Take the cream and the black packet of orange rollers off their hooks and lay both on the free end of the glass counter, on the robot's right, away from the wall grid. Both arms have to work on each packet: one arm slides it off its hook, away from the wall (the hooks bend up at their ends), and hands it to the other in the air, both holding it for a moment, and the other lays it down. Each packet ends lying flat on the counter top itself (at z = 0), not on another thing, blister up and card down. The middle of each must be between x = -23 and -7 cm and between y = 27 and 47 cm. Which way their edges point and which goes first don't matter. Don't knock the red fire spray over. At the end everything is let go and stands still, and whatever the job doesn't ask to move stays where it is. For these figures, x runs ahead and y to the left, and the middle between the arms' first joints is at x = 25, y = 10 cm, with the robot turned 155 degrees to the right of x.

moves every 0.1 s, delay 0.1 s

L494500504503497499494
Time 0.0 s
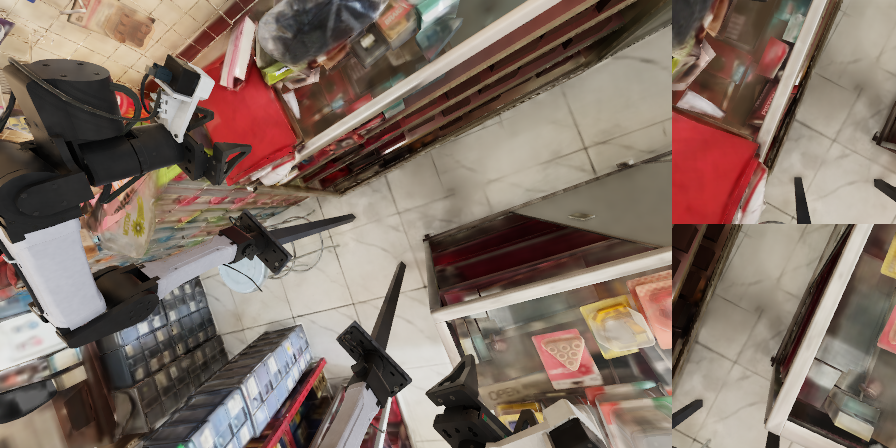C609 R524598188530589534575500434092 L421595277529588537575503433092

L489500508506494499494
L475498517513487497500
L464491525521482495500
L454485533529476494500
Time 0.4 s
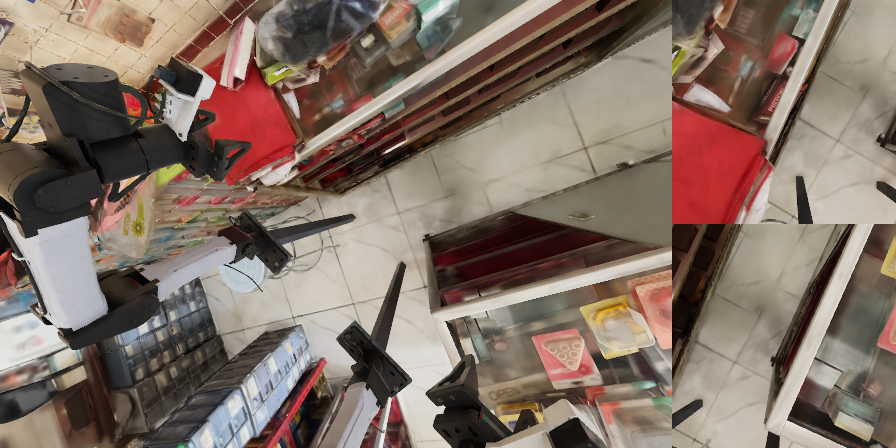C609 R524598188530589534575500434092 L417599279527588540579504438087

L451482540533474493500
L451480545535472493500
L450478548537472493500
L450475549538471493500
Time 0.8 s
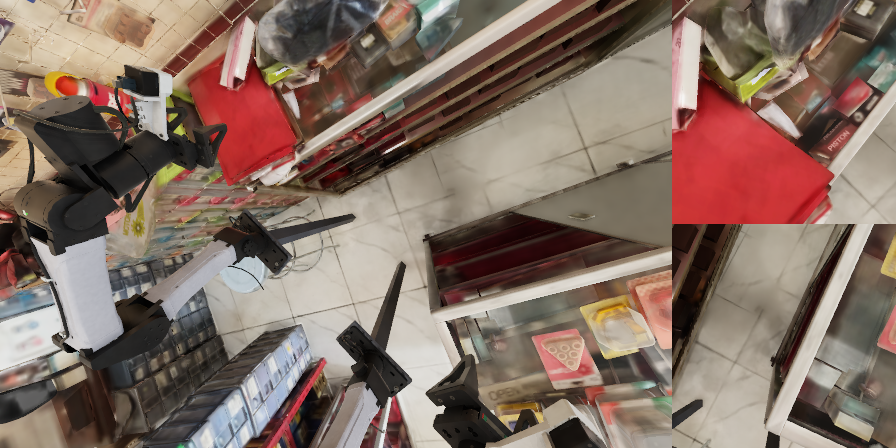C609 R524598188530589534575500434092 L401602287515574565592513464087

L448471549539471494500
L447466548541471494500
L445463547542470494500
L443460545543470494500
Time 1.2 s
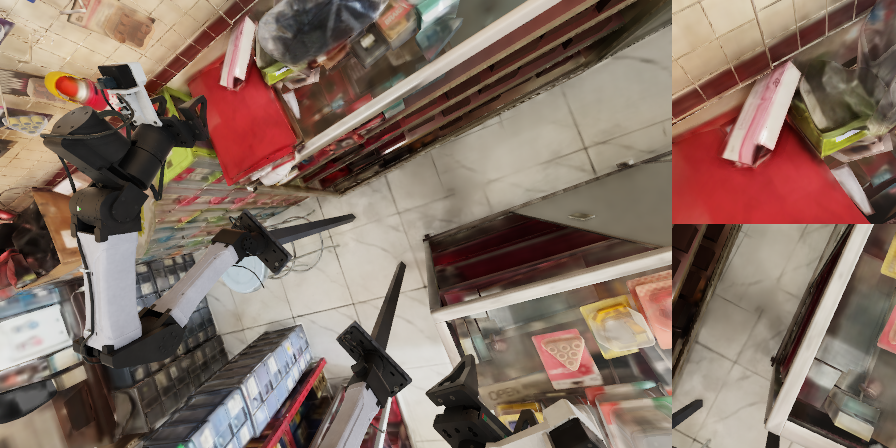C609 R524598188530589534575500434092 L385605300495554584599516495087

L442456543544470494500
L444457541543471495500
L447460536541472495500
L457459526536477496500
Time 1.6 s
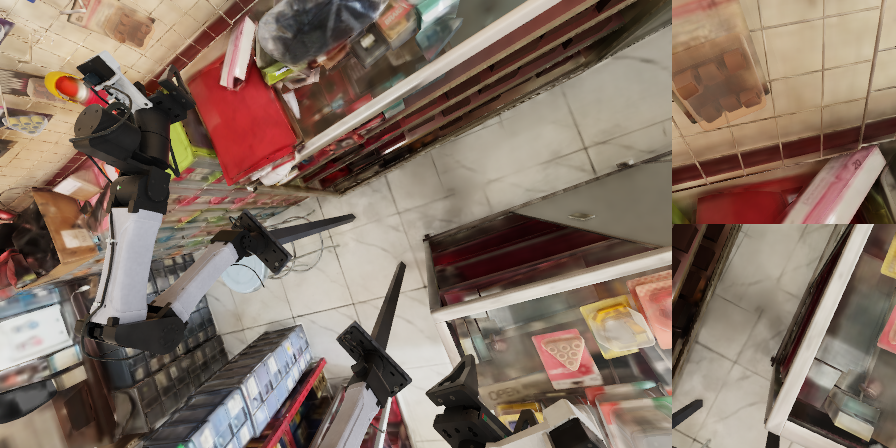C609 R524598188530589534575500434092 L368604313471529591596510527087

L466458517532481497500
L478460507525488498500
L486467501519492498500
L491475498513495498500
